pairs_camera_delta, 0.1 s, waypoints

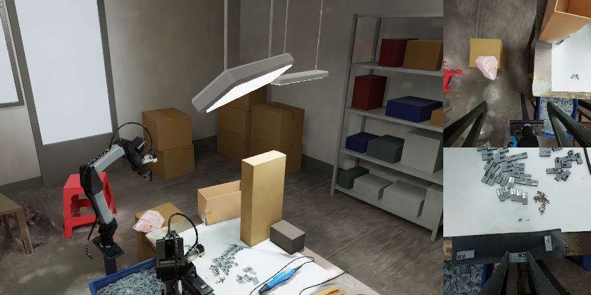R -126 560 1476, 46 68 57, 59 25 -77, 27. L -417 160 1845, 34 73 60, 65 27 -71, 93. Camera 1089, 0 -94 -35

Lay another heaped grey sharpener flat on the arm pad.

R: position x=+17 y=-10 z=-1 rotation rx=+14.9 ry=+11.5 rz=-15.4 grip=-4 | L: position x=+0 y=+0 z=+0
